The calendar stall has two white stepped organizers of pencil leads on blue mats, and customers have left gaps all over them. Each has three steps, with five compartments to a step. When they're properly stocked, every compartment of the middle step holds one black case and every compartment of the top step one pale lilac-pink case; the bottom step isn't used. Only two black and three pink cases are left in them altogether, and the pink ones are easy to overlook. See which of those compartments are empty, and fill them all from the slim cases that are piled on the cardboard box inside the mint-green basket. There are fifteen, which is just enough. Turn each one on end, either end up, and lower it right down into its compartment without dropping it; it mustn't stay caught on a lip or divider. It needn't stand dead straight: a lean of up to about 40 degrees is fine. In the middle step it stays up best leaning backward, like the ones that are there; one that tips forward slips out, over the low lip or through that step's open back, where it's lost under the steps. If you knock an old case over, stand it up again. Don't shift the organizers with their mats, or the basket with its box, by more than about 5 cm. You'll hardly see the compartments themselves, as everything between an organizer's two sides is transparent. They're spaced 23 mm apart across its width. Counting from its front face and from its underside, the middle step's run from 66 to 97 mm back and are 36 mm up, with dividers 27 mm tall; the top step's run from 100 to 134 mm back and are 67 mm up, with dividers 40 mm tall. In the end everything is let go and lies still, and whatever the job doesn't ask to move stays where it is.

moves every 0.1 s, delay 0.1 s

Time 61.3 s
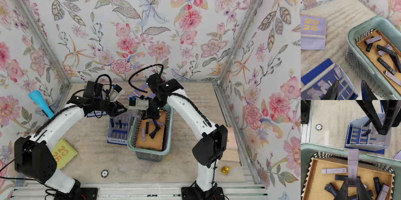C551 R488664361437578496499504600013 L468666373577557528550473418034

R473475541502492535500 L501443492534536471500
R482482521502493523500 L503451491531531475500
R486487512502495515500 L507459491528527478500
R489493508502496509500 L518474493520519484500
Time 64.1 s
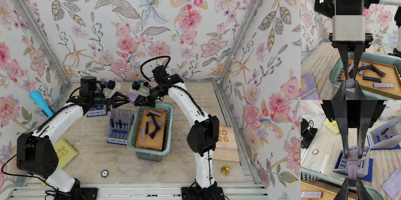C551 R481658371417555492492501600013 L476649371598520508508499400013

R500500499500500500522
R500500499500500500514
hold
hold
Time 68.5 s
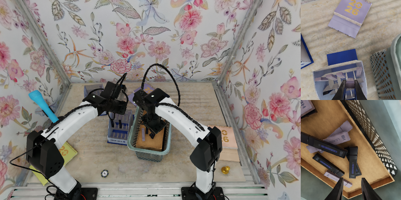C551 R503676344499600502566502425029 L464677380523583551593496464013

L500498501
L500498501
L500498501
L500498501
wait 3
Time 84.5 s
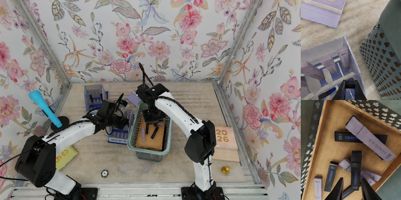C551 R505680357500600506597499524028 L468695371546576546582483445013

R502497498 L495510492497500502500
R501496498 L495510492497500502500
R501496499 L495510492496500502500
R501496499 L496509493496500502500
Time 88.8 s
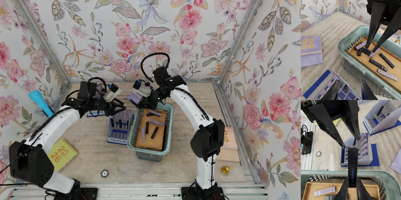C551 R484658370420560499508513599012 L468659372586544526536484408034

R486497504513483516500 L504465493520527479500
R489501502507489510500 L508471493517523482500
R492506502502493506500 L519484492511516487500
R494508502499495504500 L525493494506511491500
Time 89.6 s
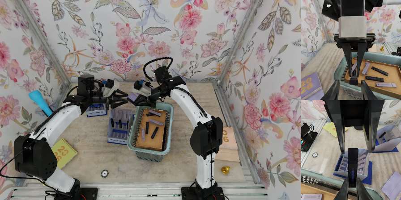C551 R481657371414550493492501600013 L476647372597520511511505401034

R499502500 L503512497494502499500
L503511497494502499500
L503512496494502499500
L503513496494502500500
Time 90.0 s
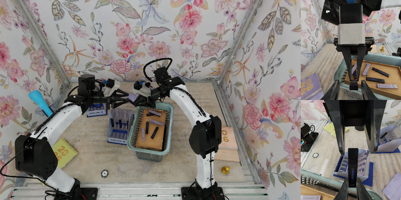C551 R481658371413549492492501600013 L476647373597520511511504401034

L502511496494502500500
L502506497496502499500
L501503497497502499500
L501501497
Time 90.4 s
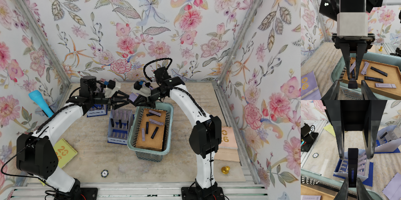C551 R481658371413549492492501600013 L476650372597520509510499400034

L500499499
hold
hold
hold
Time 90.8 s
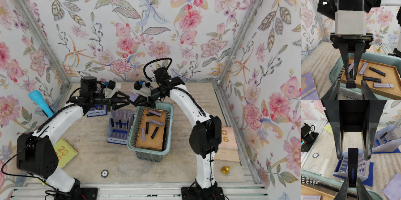C551 R481658371413549492492501600013 L476650371598520508509499400034

hold
L500500501501499500475
L500500501501499500475
L500500501501499500487
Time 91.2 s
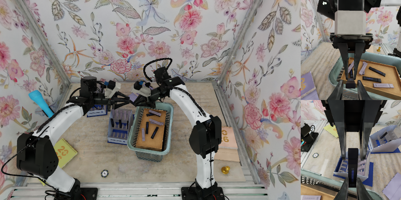C551 R481658371413549492492501600013 L476650371598520508508499400013

hold
hold
hold
R500500500500500500522 L499500500500499501505
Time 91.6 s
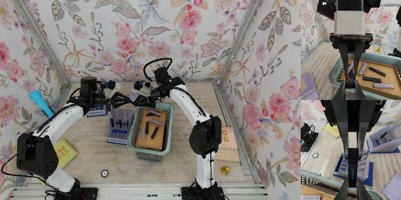C551 R481658371413549492492501600013 L477650371598519508508499400013

R500500499500500500522 L499499500
R500500499500500500514
hold
hold
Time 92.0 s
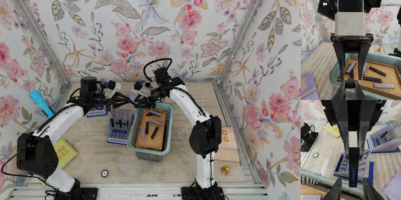C551 R481658371413549492492502600034 L476650372598520509509499400013

R500498500
R504496501 L500497500
R508493501 L500497500
R515493502499502497500 L495495500
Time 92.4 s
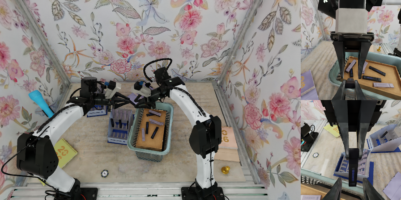C551 R482658371414550492492502600034 L476651372597521509509497400013

R521491503499504495500 L491494500
R521497503498507489495 L487498502497496503500
R521507502496509483495 L484501504493491506500
R520514501495511478500 L487511508485482513500
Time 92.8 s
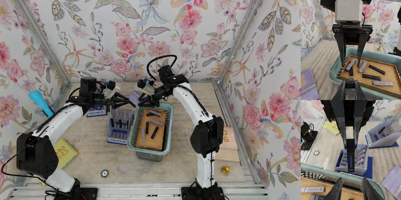C551 R487657372417556495498505600029 L474652372597524510512495401013

R521517501495513476500 L491520510478474518500
R524521501494515474500 L491526511474467522500
R526522501493516474500 L490531510472462524500
R527518500495516474500 L483531508474458525500
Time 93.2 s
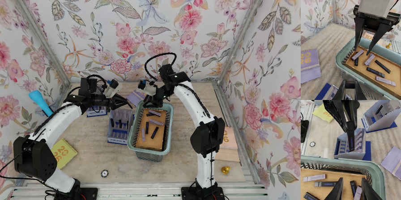C551 R494662373431572502512509599029 L473659374585546526539480410013

R528515499496516474500 L474529507477455525500
R530513498496516473500 L464523505482452524500
R532510498497515473500 L458518503486451524500
R532510498498514475500 L453511500491451523500
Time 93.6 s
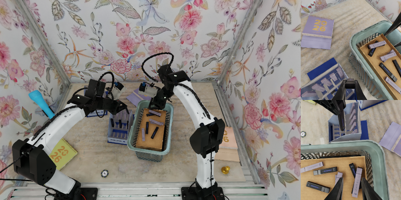C551 R502664372450586508528507596029 L467667374555572542576479438013

R532515498497514475500 L450505498495452522500
R525523497497511480500 L454508498499458519500
R518526498498508484500 L459511498502465515500
R511525499498505489500 L471523501503476510500
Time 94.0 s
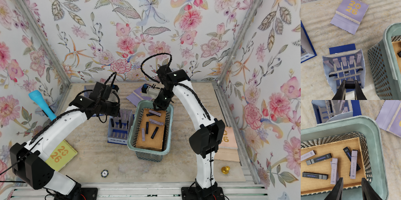C551 R509670371469595508538504592029 L457670373521582554596495471013

R506515502501503494500 L480537501502484506500
R502503504504502498500 L489542503502490503500
R500498503504501499500 L496539507504494500500
R500493502504501499500 L500525509506496498500
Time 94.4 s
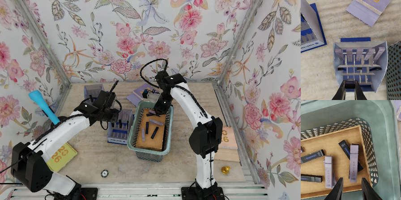C551 R511676371474596506541505591029 L451684370508585552598502481013

R500491502504500499500 L502516511507496498500
R500491501504500499500 L502505510507497498500
R500491501504500500500 L502501509505497498500
R500491501504500500500 L501501506504497499500
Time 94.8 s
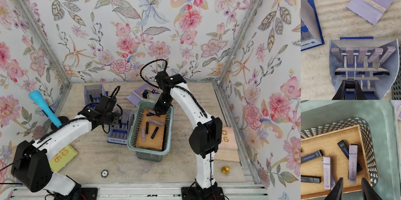C551 R511676371475597507541504591029 L451688372509583555598501482013

R500491501503500500500 L500501505503497499500
R499494501 L499502504502497499500
R499497501 L499503503502497500500
L499503502
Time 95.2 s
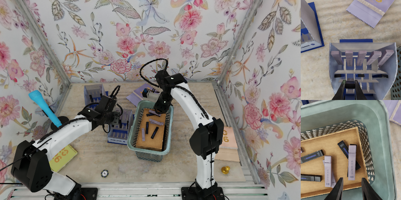C551 R511673372474596511540501591029 L452688373509582557599501483013

R501502499 L499502501
R501502499
R501502499
R500502499
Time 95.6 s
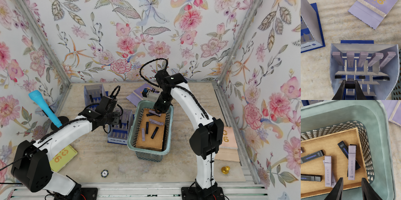C551 R511674371475596510541501591029 L451688373508581558599501485013

hold
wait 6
R500504501 L500503500
R499506502 L500505500
R499511502 L501509500
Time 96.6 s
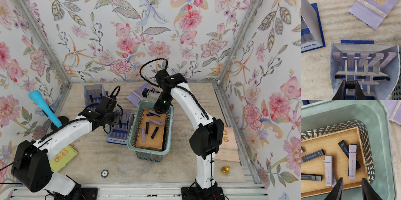C551 R511673371475596510541501591029 L451688373508581558599501485013

R499516503501500500500 L501511501
R499518502 L502513502
R500514501 L502515503
R499505502 L502514502
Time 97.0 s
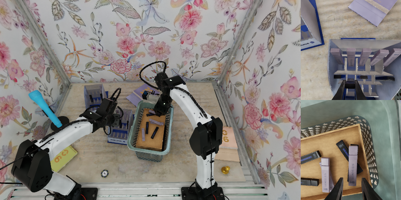C551 R511679371476597508541503591029 L451693372507582557599502485013

R500501500503500501500 L502513501
R500497500503500501500 L502511500
R501495499503500501500 L502510500
R501495499 L501507500
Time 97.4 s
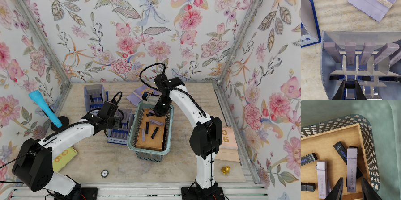C551 R511681372476597508541503591029 L451697371508582556599502484013

R501496499 L501504501
R501496498 L501500503
R501496499 L501499502
R500498500
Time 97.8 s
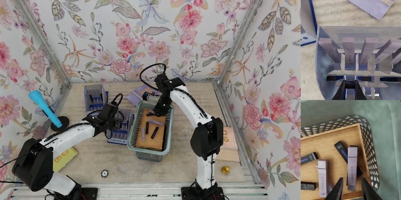C551 R511679371475596510541501591029 L451698371508582557599502484013

hold
hold
hold
hold
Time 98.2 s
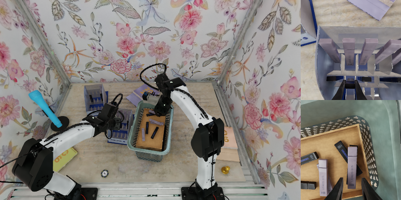C551 R511679371475596511541500591029 L451698371508581557599501484013

hold
hold
R500501500500500500480 L500500500500500500514
R500501500500500500480 L500500500500500500509
R500500499500500500490
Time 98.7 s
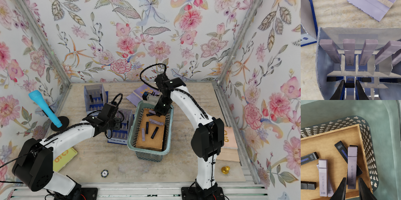C551 R511679371475596511541500591013 L451698371508581558599501485024

hold
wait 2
R500500500500500499505
R500497500 L500498499
R500494500 L499496499
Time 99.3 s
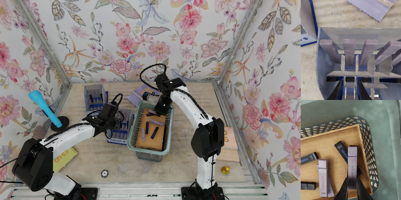C551 R511679371475596511541500591013 L451698371508581558599501485022

R500481501500500500500 L499489497
R499468502501500501500 L499481495
R494461504503499505500 L499464492500501499500
R490468503501498508500 L500445491
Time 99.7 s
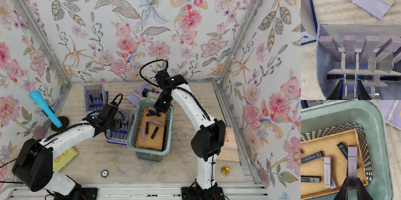C551 R510668373472594518541495591012 L451697370507583556599502484022

R477487504498495515500 L508440494502507492500
R464498508497492523500 L515446495500513488500
R455505511497489529500 L526464500500523482513
R449504515500486534500 L534474507501530478513
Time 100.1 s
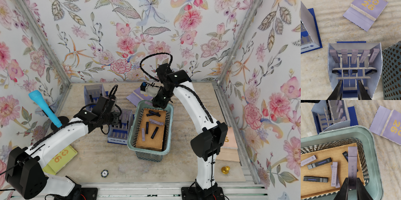C551 R503664372457589516537501593012 L455680370520579558597492476027

R450496515503484537500 L539472511506536474507
R453488514507483540500 L544464514512541471500
R458479509510481541500 L542455512519544471500
R463472504512480541500 L538448509524545471500
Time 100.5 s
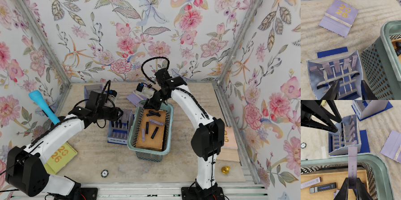C551 R490669374430571506523514596012 L463676374554568550582473449034

R470462498514479540500 L530441502529546471500
R476459494515478539500 L523439496532546472500
R484462493514481533500 L512439488536546474500
R491468493512484527500 L505440482539545475500
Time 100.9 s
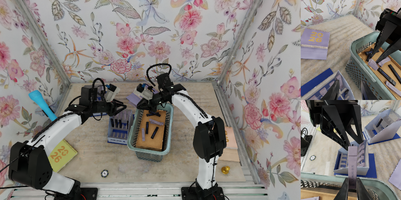C551 R482664372411545497503511599012 L468663377584539537549471418034

R496474496510489519500 L505447479536540478500
R499478498508493513500 L507456478533535482500
R501481500507496509500 L516469481524525488500
R502485501505497506500 L522479487517517492500
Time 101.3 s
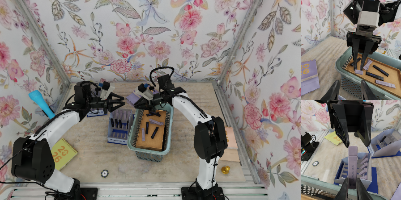C551 R480661371406534493495506600013 L470653373597516517519490402034

R503488501504498505500 L521485492511511495500
R503490501503498504500 L520490494507508496500
R502491501503498504500 L510493497504505497500
R502493501502499502500 L504493499503504498500
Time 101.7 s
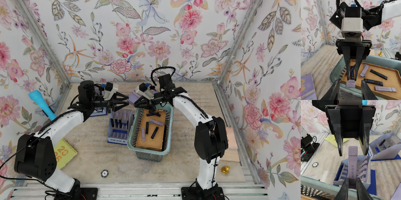C551 R481659371405531492493504600013 L476651372599511511512498401034

R500495500 L501495499502503498500
R500496500 L501496498501503499500
R500496500 L501496498501503499500
R500497501 L501497498500503499500
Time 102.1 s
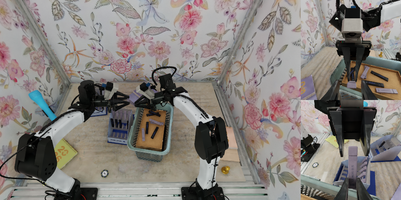C551 R481659371405530492492503600013 L476650372599511511512499401034

R500498501 L501497498500503499500
L501496498
L500495498
L500495499
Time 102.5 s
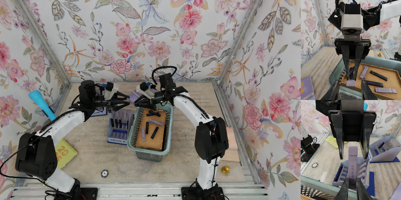C551 R481658372405530492492502600013 L476650372599510509510499400034

L500497499
L500499500
hold
hold
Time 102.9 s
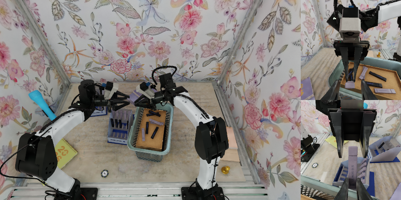C551 R481658371405530492492502600013 L477649371599510509509499400034

L499500501500500500475
L499500501500500500475
L499500500500500500487
hold
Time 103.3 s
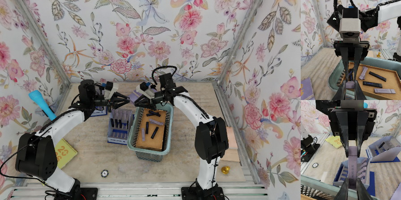C551 R481658371405530492492502600013 L477649371599510508509499400013

hold
hold
R500501501500500500522 L500501500500500500506
R500501501500500500522
R500501501500500500514
